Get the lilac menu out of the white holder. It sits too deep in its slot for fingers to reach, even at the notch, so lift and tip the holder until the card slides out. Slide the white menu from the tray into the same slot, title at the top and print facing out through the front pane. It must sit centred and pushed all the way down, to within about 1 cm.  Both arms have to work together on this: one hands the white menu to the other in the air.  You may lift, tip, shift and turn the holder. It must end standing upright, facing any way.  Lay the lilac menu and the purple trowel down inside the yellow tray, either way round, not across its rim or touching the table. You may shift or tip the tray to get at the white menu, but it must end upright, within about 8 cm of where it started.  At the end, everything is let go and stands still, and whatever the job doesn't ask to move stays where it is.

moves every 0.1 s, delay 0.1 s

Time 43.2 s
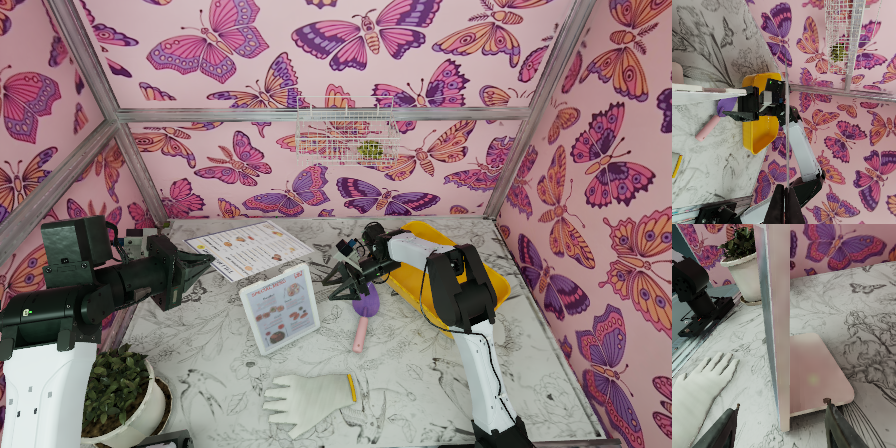C545 R501687372409523466472527592052 L455617343561545565529411534000

L496498504
L496498504
L496497504
L496497504
L496497504
L496497504
L496497504
L496498504
L497500502
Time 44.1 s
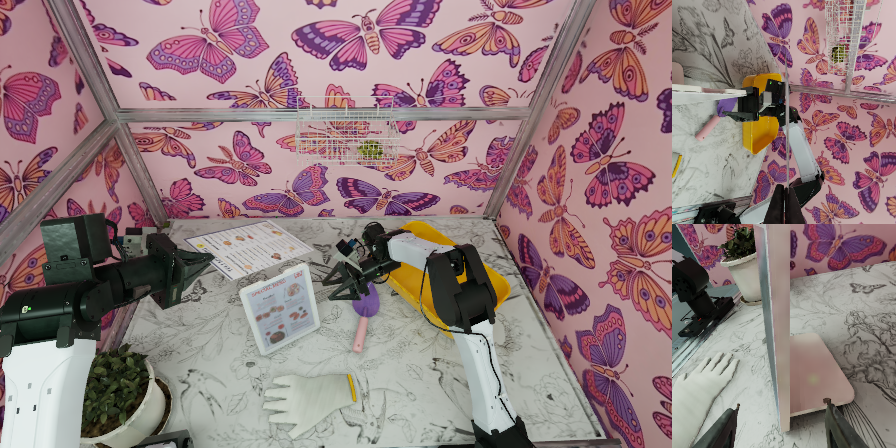C545 R501687372409523466472527592052 L455616344561545565529411535000

L498500501
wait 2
R494501497500500501491
R488502493500501501491
R481501490501501502488
R477492493505501503493
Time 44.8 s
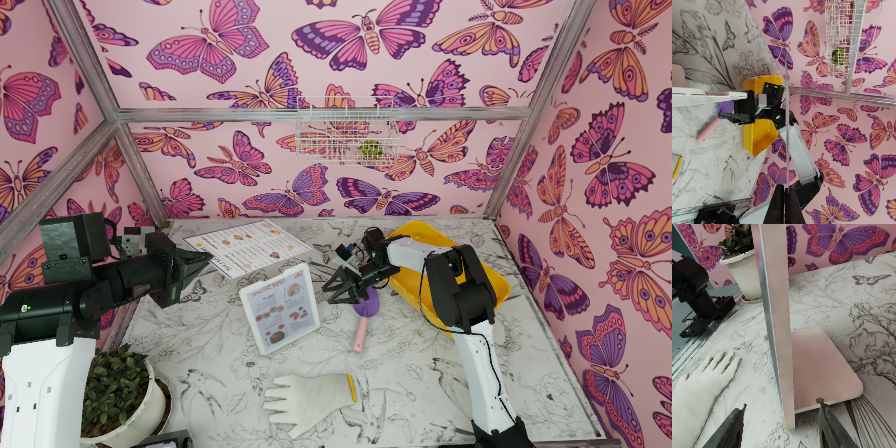C545 R500692369409523465473533591042 L454616344560546565529411535000

R479481502509501505500
R481479508511501505500
R485482509510502504500
R486486505508501503500
R488487503507501502500
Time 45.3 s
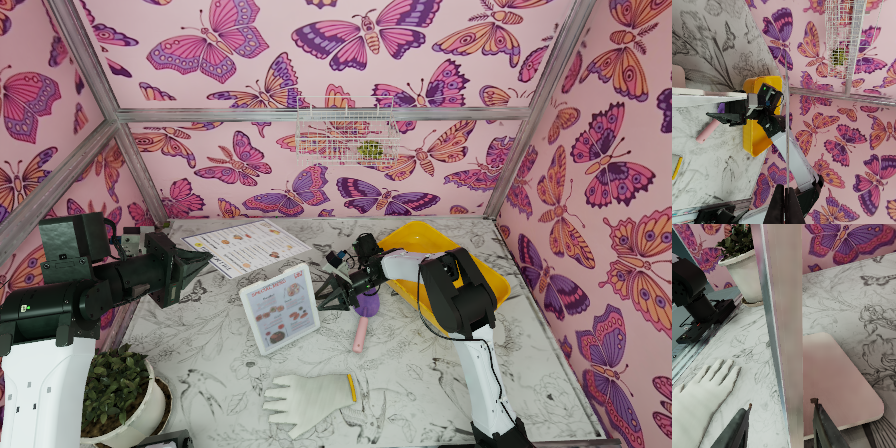C545 R494693366409522465473533590037 L454616344560546566529411535000

R488485504508501502500
R488486504508501502500
R488486504508502502500
R489486505508502502500
R491486506508502502484
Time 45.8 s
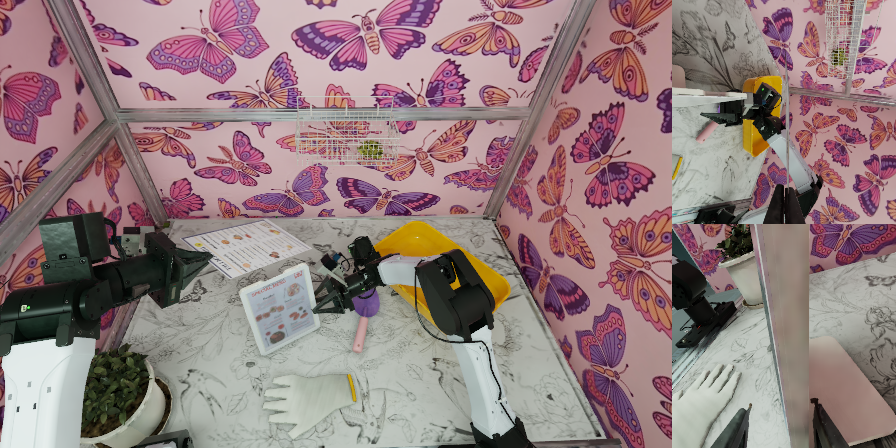C545 R491693364409521464473534590037 L454616344560546566529411535000

R493484508509502502484
R495485508509501502492
R495485507508501502500
R495485506508501501500
R496485506508501501500
R496485506508501502478
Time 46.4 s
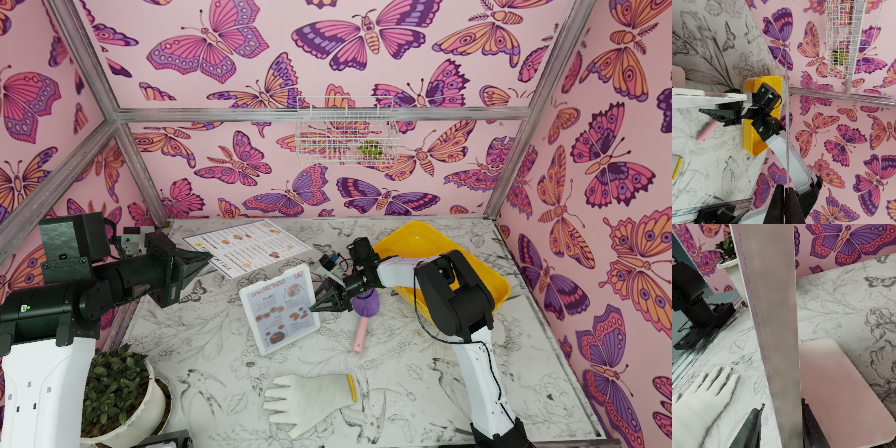C545 R491693365409521465473534590022 L454616344560546566529411535000

R495485507508501502478
R496487508508502500487
R497489508506502500489
R497489508506502500488
R497488508507502500488
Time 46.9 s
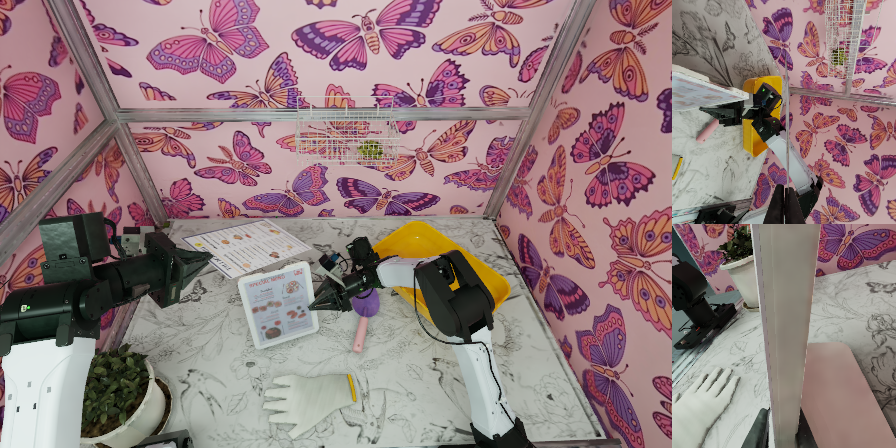C545 R490693364409519464471531590012 L454616344560546566529411535000

R497488508507502500490
R497489508507502500490
R497488508507502500490
R497488508507502500490
R497488508506502500490
R497488508506502500490
R497488508506502500490
R497488508506502500490
R497488508506502500490
R497488508506502500490
R497489507506502500490
R498490506505501500490
R498491503503500502490
R498492502502499503490
